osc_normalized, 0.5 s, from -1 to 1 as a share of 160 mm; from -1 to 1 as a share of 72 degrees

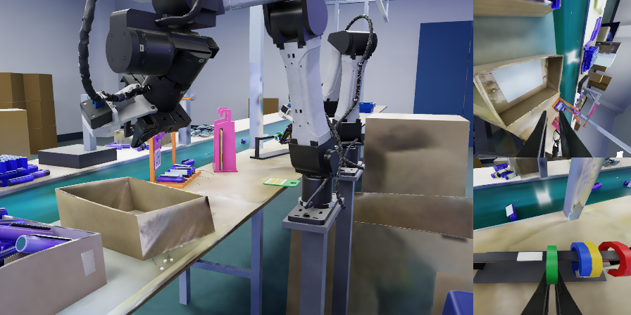R 263 -421 51, 80 -25 -55, -30 -96 0, 9. L 230 513 179, 68 -22 -70, 69 -12 71, 19. Camera -165 1025 258, 39 -90 -18, -92 -39 0

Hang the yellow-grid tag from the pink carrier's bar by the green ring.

[-0.006, 0.002, -0.042, 0.003, 0.012, -0.002, 0.45, 0.000, 0.000, 0.000, 0.000, 0.000, 0.000, 0.57]
